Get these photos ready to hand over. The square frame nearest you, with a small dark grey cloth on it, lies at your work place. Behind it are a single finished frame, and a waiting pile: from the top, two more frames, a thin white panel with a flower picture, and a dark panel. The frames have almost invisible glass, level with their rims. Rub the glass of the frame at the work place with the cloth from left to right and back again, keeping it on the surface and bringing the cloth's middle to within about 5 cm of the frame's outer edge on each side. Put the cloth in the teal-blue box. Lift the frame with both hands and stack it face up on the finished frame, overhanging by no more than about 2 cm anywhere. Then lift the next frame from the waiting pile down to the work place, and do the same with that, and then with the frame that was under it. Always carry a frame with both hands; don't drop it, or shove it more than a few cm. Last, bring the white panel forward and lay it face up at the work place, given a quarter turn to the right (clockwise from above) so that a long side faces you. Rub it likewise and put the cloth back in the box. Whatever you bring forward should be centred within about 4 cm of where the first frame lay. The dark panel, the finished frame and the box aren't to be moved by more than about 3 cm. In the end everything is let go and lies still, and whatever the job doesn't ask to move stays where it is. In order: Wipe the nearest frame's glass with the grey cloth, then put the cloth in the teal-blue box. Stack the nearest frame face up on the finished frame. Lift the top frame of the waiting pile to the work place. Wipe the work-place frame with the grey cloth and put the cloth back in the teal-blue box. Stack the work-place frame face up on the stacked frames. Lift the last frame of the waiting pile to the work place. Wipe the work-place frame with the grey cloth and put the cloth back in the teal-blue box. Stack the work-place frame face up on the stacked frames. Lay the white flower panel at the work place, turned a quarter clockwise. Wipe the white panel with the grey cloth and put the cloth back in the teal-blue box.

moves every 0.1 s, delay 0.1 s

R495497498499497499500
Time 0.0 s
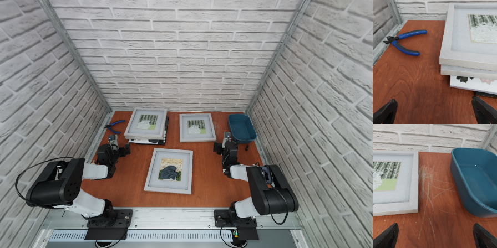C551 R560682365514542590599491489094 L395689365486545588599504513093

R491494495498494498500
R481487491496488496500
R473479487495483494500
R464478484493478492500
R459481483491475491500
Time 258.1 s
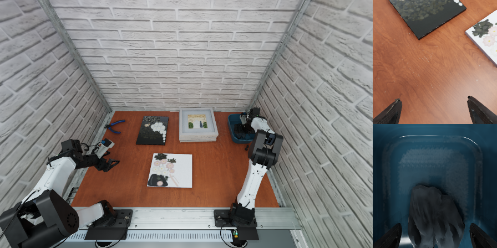C551 R601698395500593538600500500086 L400675335539578550579500439082

R498501499
hold
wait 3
R500492498
R500484498
R500466499
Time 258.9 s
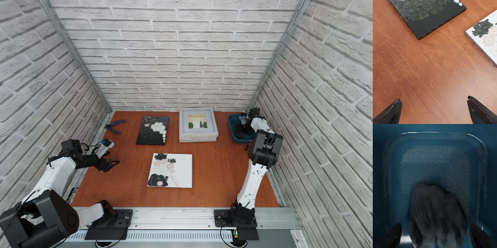C551 R600698395499593536600501500086 L400675335539578550579500439082

R501448502
R501436502503500499500
R499433498
R494442482501500499508
R491448469501500499508
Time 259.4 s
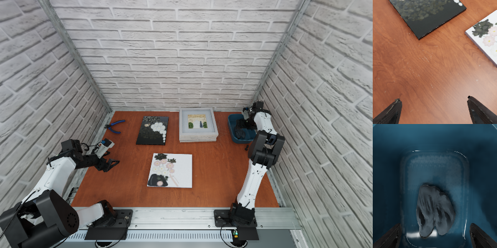C551 R600685396499593536600501500088 L400675335539578550579500439082

R488454459502500499505
R488457456503500499500
R489462461504500498500
R490467468505500498500
R493471474506500498500
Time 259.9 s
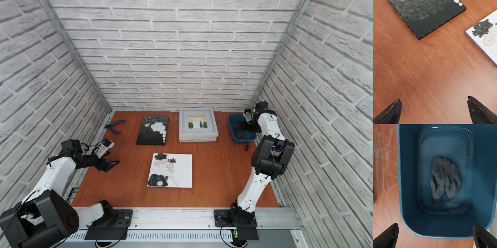C551 R594675379498595532600502501094 L400675335539578550579500439082

R495474479506500498500
R497475484506500498500
R499475488506500497500
R500478492506500497500
R500479493506501498500
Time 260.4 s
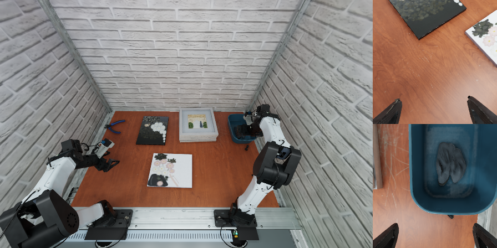C551 R591671371498595532600502501094 L400675335539578550579500439082

R500480493506501498500
R500480492505501498500
R500479493506501498500
R500479493506501498500
R500480493505501498500
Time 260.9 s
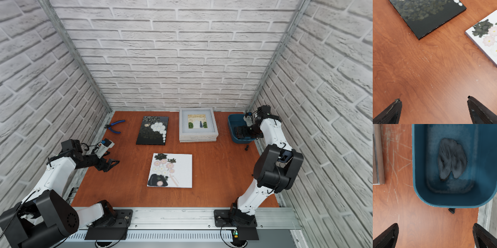C551 R590670368498595533600502501094 L400675335539578550579500439082

R501481496505501498500
R501482498505500498500
R501483498505500498500
R501483498505501498500
R501484498505501498500
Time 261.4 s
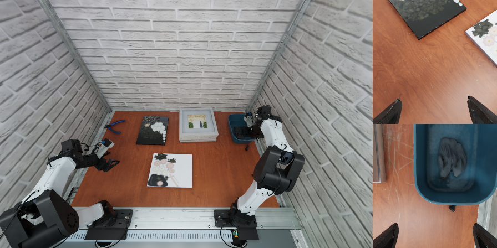C551 R590669367498594533600502501094 L400675335539578550579500439082

R502483499505501498500
R502484500505501498500
R502490501503501499500
R502497501
R501501501
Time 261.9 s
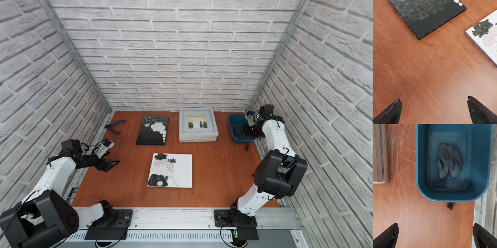C551 R590665366500593537600500501094 L400675335539578550579500439082

R501501501
R501501501
R501501501
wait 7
R500502501
R500503501
R500503500
hold
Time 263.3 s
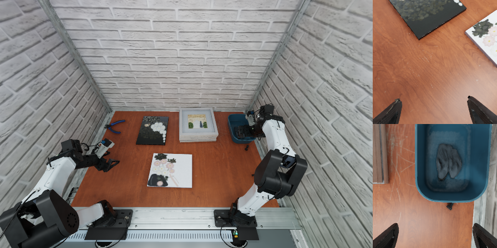C551 R591665366500593537600500501094 L400675335539578550579500439082

hold
hold
hold
hold
hold
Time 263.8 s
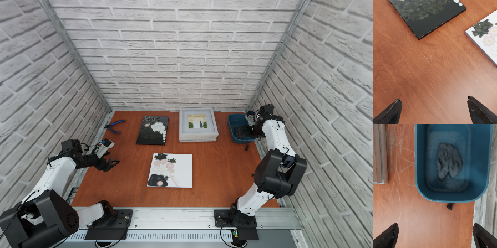C551 R591665366500593537600500501094 L400675335539578550579500439082

hold
hold
hold
hold
hold
